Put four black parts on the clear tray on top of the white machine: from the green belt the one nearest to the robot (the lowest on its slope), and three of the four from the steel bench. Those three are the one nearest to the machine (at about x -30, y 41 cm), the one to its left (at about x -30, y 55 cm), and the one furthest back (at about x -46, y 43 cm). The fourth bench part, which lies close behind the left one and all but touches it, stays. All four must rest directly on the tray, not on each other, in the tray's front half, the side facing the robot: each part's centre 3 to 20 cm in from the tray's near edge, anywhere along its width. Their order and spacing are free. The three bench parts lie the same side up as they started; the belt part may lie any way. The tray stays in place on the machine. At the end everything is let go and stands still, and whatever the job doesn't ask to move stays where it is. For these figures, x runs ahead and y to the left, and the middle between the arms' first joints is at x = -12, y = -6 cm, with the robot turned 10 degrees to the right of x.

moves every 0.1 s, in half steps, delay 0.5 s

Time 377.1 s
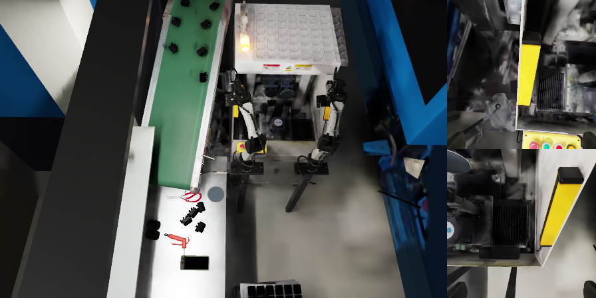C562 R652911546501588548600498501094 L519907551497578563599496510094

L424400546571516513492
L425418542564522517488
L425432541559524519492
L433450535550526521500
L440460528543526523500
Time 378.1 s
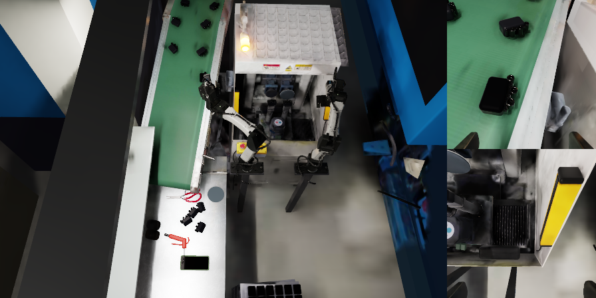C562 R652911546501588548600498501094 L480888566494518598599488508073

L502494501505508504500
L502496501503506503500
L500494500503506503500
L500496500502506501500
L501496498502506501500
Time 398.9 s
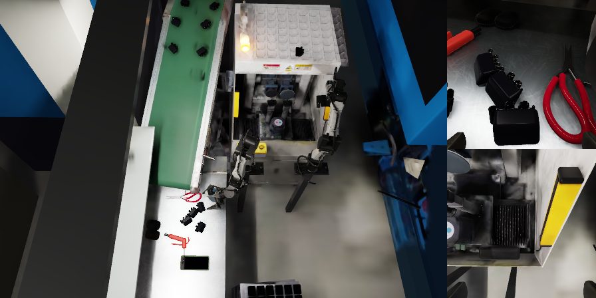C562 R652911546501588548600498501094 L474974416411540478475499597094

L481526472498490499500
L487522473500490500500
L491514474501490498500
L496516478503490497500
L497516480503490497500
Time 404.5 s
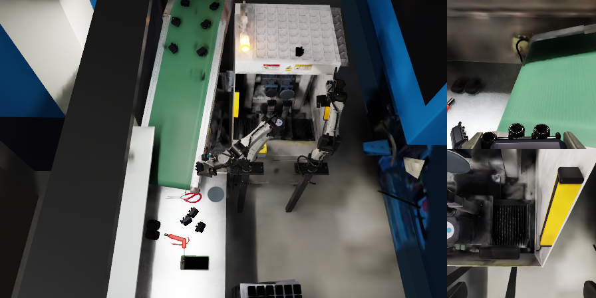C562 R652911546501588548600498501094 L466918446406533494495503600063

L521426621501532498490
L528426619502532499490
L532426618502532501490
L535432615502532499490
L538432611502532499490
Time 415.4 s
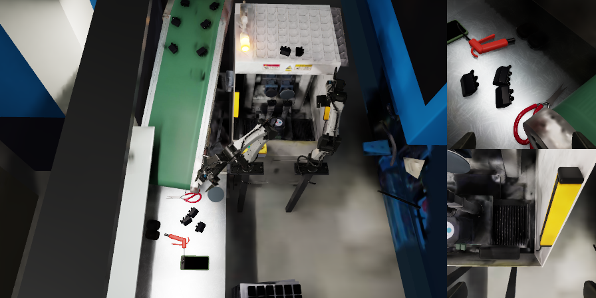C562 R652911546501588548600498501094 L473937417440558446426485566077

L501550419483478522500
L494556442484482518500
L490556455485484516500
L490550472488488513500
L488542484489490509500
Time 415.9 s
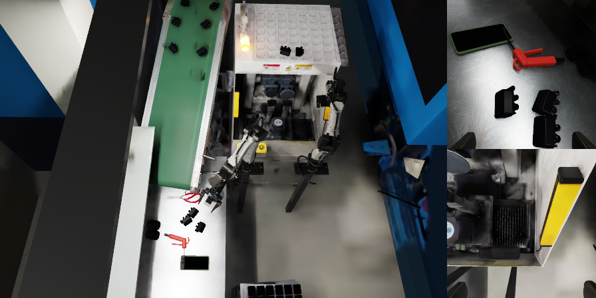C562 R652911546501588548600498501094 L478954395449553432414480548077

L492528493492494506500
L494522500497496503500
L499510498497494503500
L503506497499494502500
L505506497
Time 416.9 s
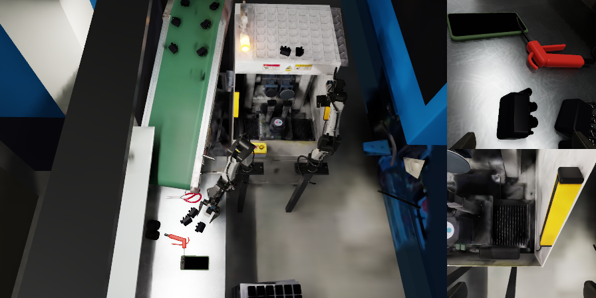C562 R652911546501588548600498501094 L476973389451547427413476543077

L502506501
hold
hold
hold
hold
L493498494
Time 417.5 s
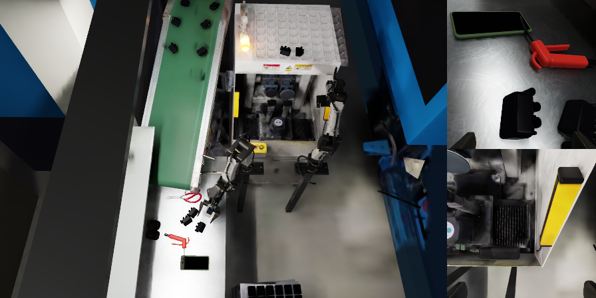C562 R652911546501588548600498501094 L476974389453548426412476541077

L487498486498504501500
L472502467497504503500
L459502448493506504500
L453510440492506506500
L456516443489506507500
L467522457492506506500
L473522465493506504500
L477508470493506504500
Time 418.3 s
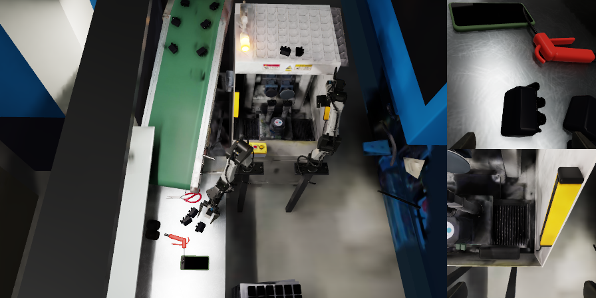C562 R652911546501588548600498501094 L475979387454550427411477540077

L484512477498506501500
L492512485
L495512490502506499500
L498512493505506497500
L497512495505506497500
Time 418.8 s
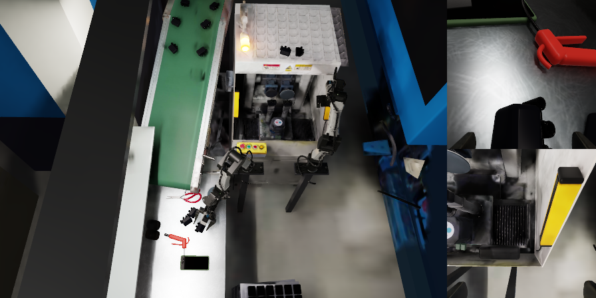C562 R652911546501588548600498501094 L470985381453547426412477541077

L497514495505506497500
L497514495505506497500
L499514498505506497462
L499516502506504495462
L500508508506504495480
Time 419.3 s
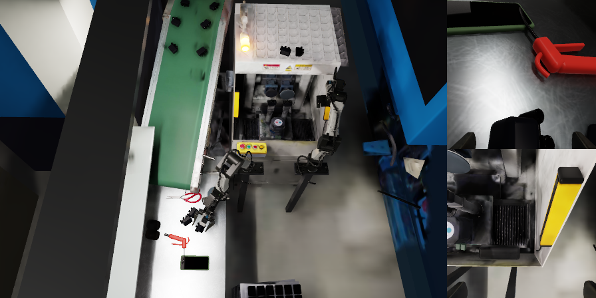C562 R652911546501588548600498501094 L469985380452545425412476542077

L500502508506502493488
L503486511506502495488
L506472514506502495488
L506462516
L505454512498500499490
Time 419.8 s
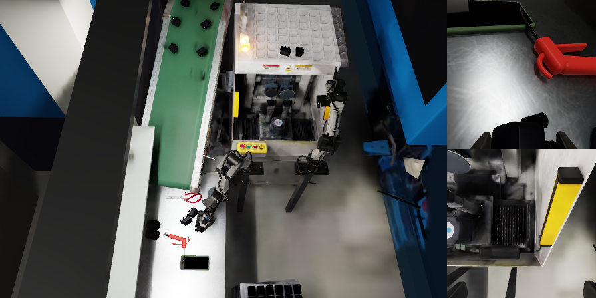C562 R652911546501588548600498501094 L469986379451546426413476543052

L502454507495500503490
L499456502492500506490
L499460502490500505490
L498458499490500505490
L498456499489500507490
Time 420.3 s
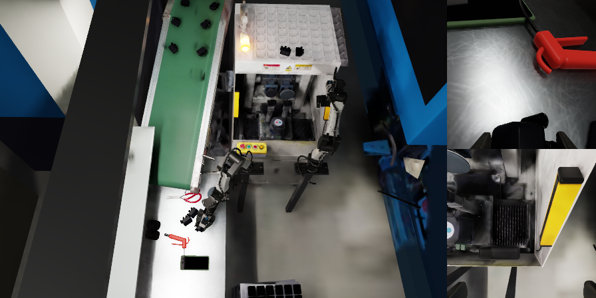C562 R652911546501588548600498501094 L469986380452551429412477542052

L498456499489500507490
L498460499490500505490
L499472498493500504490
L499486498495498503490
L498494499
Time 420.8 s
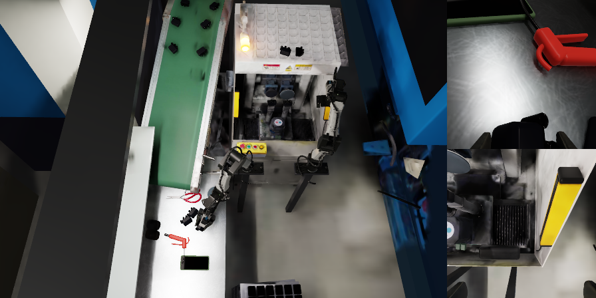C562 R652911546501588548600498501094 L470985381452552429412477542052

L499496498
L501494496
L501496496
hold
hold
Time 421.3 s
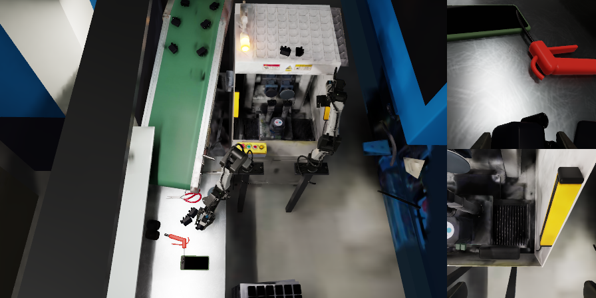C562 R652911546501588548600498501094 L470981381451549428413477543052

hold
hold
hold
L503500503502500499490
L505500506506500495490
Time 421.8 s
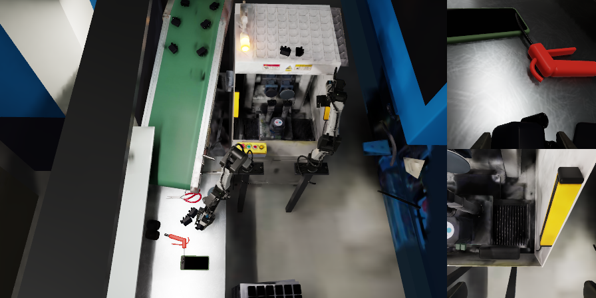C562 R652911546501588548600498501094 L469980380451548427413476543052

L506484514510504495490
L506470523515506492490
L504446537517508492490
L498432548519512491490
L495420565519516491490
L487410580519522491490
L479406600519528491490
L477408612517532491490
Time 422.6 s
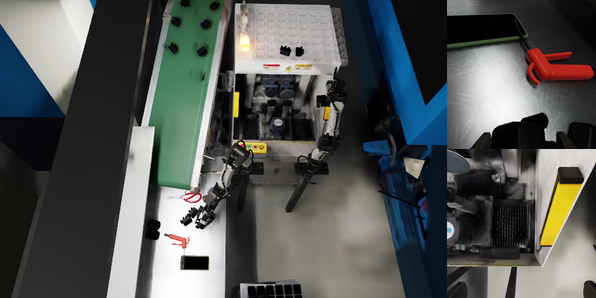C562 R652911546501588548600498501094 L470975381451549428413477543052

L476416631518536489490
L477424641516538488490
L478430652514542487490
L480432659512544487490
L485436663510548486490
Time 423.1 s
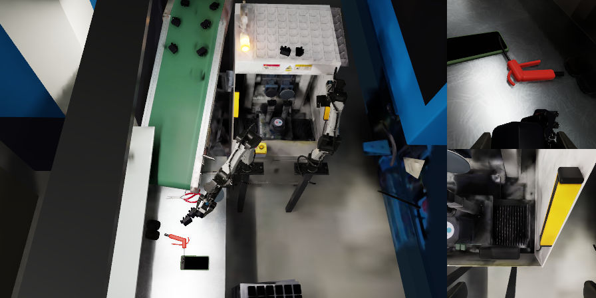C562 R652911546501588548600498501094 L470952393446550432416476549052

L489438666506550485490
L497442666504550487490
L501444667502552486490
L513444662500554487490
L521442654497552489490
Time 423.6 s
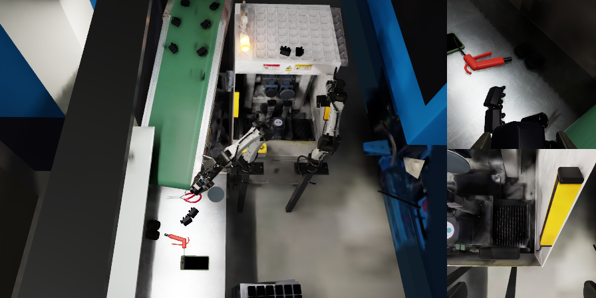C562 R652911546501588548600498501094 L464932420432551448431476568052

L531440649496552493490
L536438646493552494490
L542434640495554496490
L547430637494554498490
L551428630494554500490
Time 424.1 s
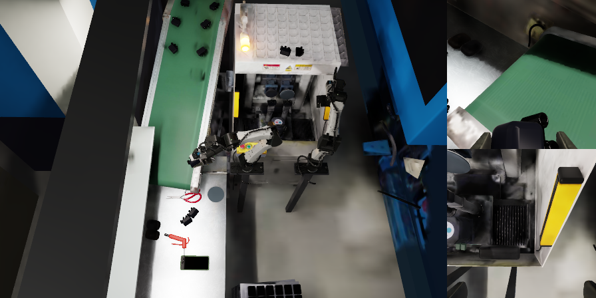C562 R652911546501588548600498501094 L460916458416551480464476590052

L553428630495554503490
L557428625496554505490
L559430626496554505490
L562430623498554506490
L564430621498554508490
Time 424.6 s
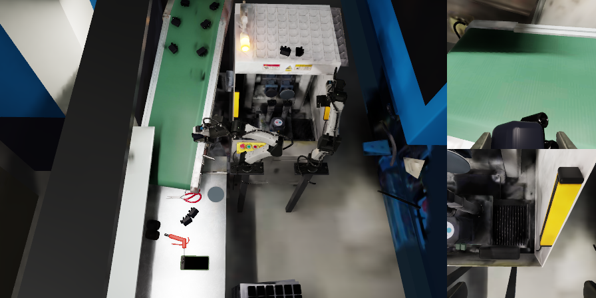C562 R652911546501588548600498501094 L466900490413547515504477597052

L574428616500552508490
L582424612503552511490
L590422606505550512490
L593422602507550511490
L600420600509550511490
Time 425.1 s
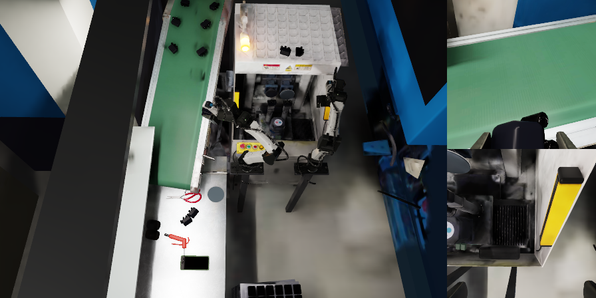C562 R652911546501588548600498501094 L480882518422537551545476586052

L605422598510548509490
L612424595512548510490
L615422597514546508490
L620426596514544508490
L624420597519544508490
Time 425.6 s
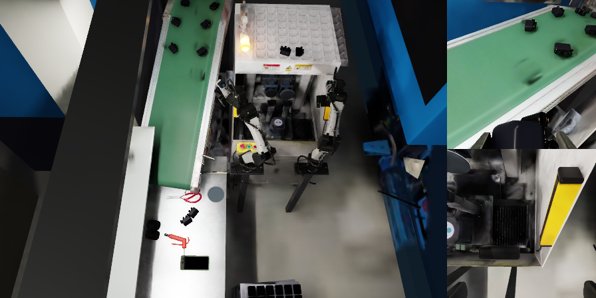C562 R652911546501588548600498501094 L498866539443526578574475563052

L626430602519540506490
L627438608518538503490
L631454614516536503490
L632462618516534503490
L632478618516530503490
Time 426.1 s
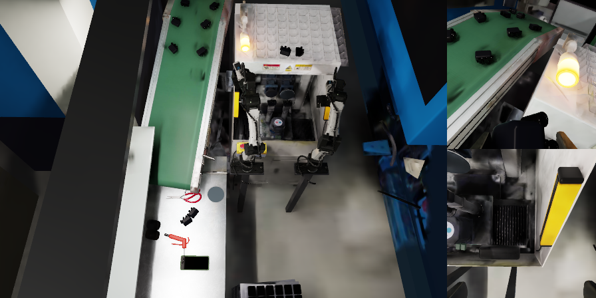C562 R652911546501588548600498501094 L526851562477516596593474527052

L631486620516526501490
L610506616512520501490
L586520613510514501490
L547546587499508504490
L527558564488504505490
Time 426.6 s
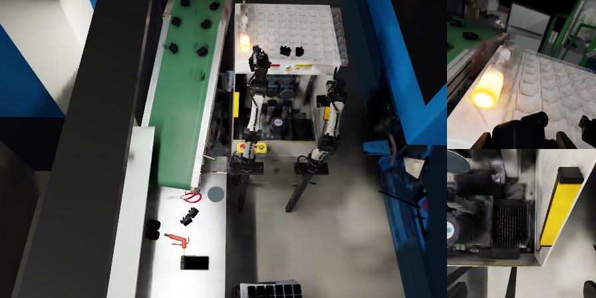C562 R652911546501588548600498501094 L551843582501507600596472501052

L516554536484504506490
L514556525482504505490
L511556518480504504490
L512554516480504504490
L512552516482504503490
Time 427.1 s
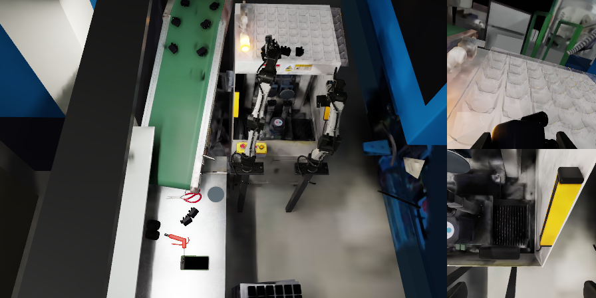C562 R652911546501588548600498501094 L569849603511505599596472491052

L512544516484504504490
L511538518487504502490
L511538518487504502490
L512534516489504501490
L510530515491504502490
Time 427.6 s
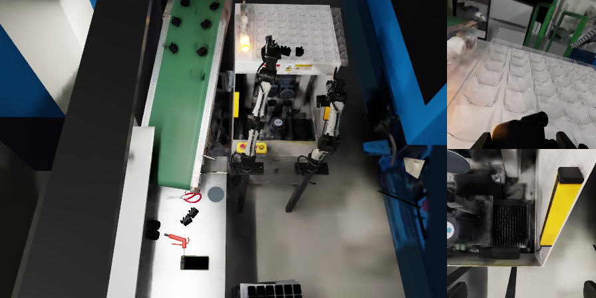C562 R652911546501588548600498501094 L569853604511510599596473492052

L509526513491502502490
L507520511494502500490
L507512506
L504502499
L503494497
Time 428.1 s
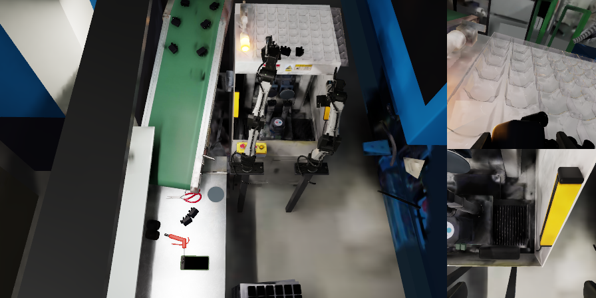C562 R652911546501588548600498501094 L570855605511513599596474493052

L503496497
L503496497
L501496496
L501496496
L501496498
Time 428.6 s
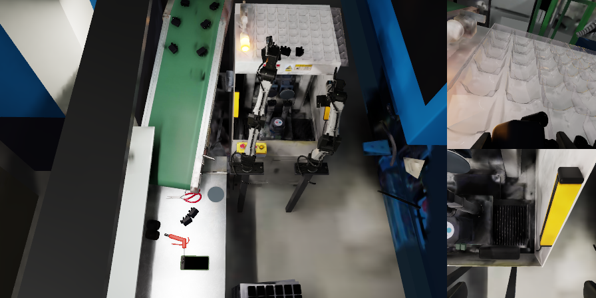C562 R652911546501588548600498501094 L570859607511517598596474494052

L499490496
L500488494
L499488496
L499488496504500499514
L499488496504500499511
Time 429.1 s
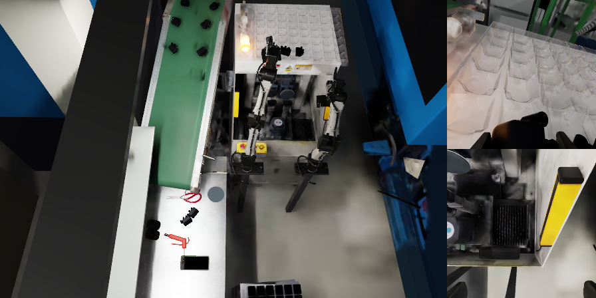C562 R652911546501588548600498501094 L571860607511518598596474494052

L499490496502500501508
L498492493
L498492493
L499494496
L498484493504500499500
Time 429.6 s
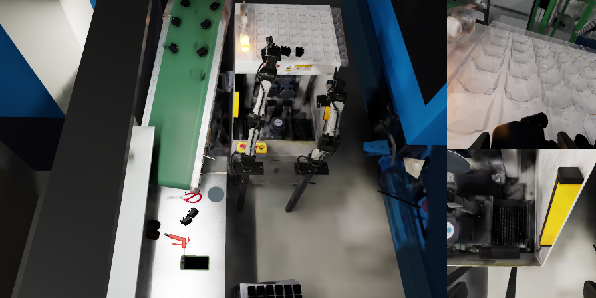C562 R652911546501588548600498501094 L571860607511517598596474493059

L498476493508500500500
L497470480510500501500
L496452463515500500500
L469448422510498503500
L442448391503496505500
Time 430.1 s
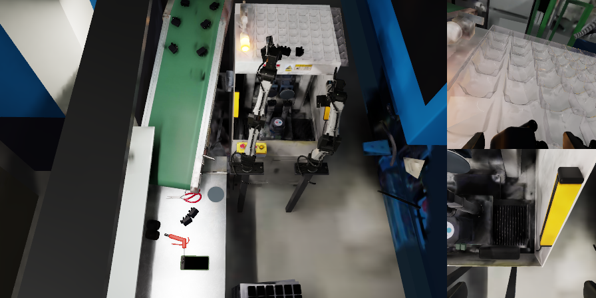C562 R652911546501588548600498501094 L570856606512514598596473492063

L405468376495490509500
L382492376488484511500
L366540390478478512500
L369570405471476512500
L373596421466474511500
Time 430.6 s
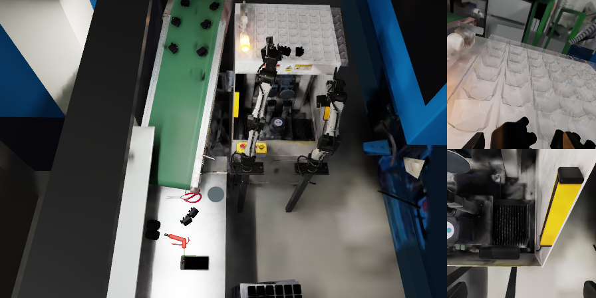C562 R652911546501588548600498501094 L568849596513510599596473491063

L373604427464470508500
L374610432463468504500
L375612430466466501500
L377614428468462497500
L379614429468462495500
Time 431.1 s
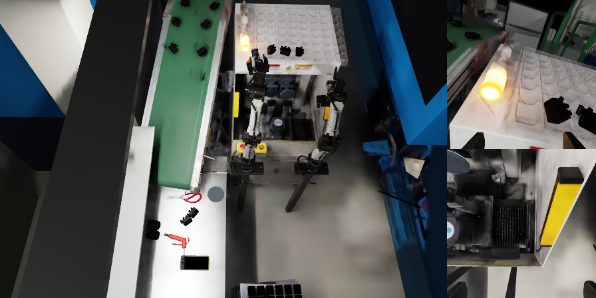C562 R652911546501588548600498501094 L541845568496512599597475507063

L384610426469460491500
L385612424470458489500
L393612416473458486500
L399612412475458484500
L408606402480456482500
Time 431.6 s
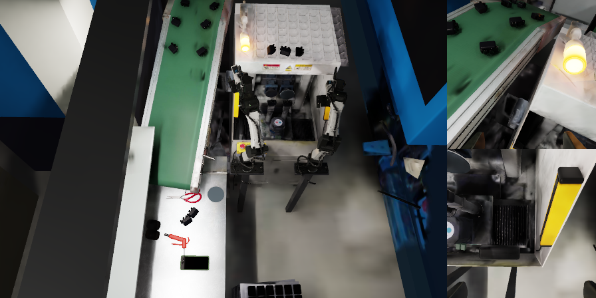C562 R652911546501588548600498501094 L513861550468526591589477538063

L413604399482456482500
L420600391487456481500
L425598388489454482500
L432592384492454483505
L437586381496454486505
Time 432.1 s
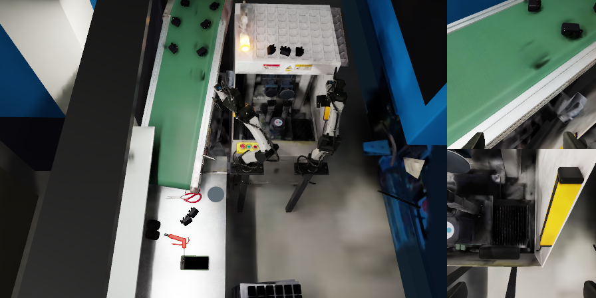C562 R652911546501588548600498501094 L490878529441540571568477570063

L439580376498454491505
L442574372502454494500
L447570370502456499500
L448568366502456501500
L456566360501456502505
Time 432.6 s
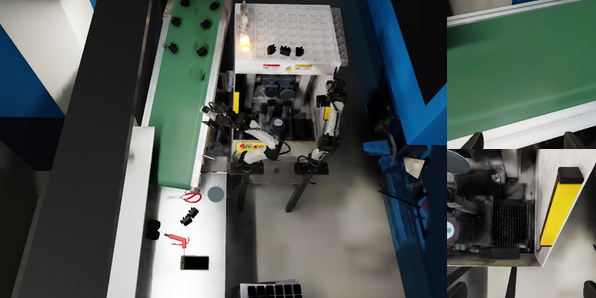C562 R652911546501588548600498501094 L475895503425550542533474591067

L459566355501458502505
L469568349501460504500
L475572345501460502500
L486576344501462502500
L493580341501464504500
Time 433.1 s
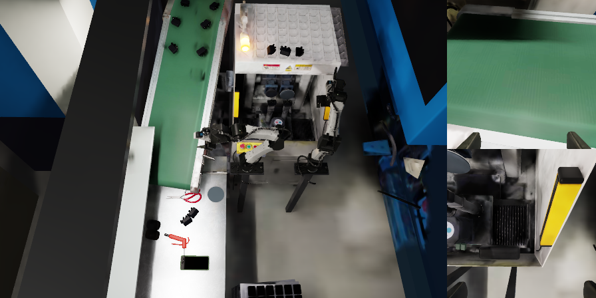C562 R652911546501588548600498501094 L466909473416553512495471596072

L505584341500466506500
L515584344498470508500
L521586350495474509500
L526592355493476510500
L524600376489482509500
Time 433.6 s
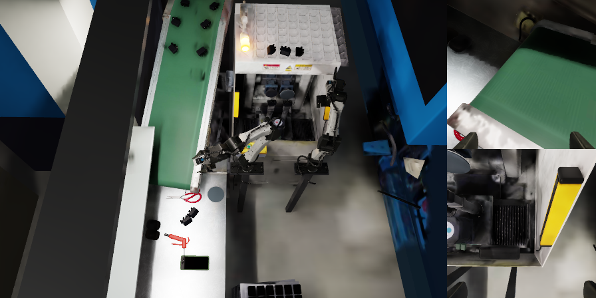C562 R652911546501588548600498501094 L465922440417553484463468587074

L522604392486488511500
L506600423483498509500
L497600445481502509500
L482592478479510506500
L475588499481514507500
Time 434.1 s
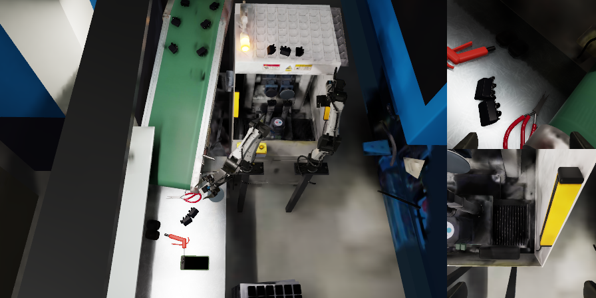C562 R652911546501588548600498501094 L472941410422551464443465574074

L472574517484518504500
L470568531489518503500
L475554534494516500500
L486550533499514498500
L498538522501508496500
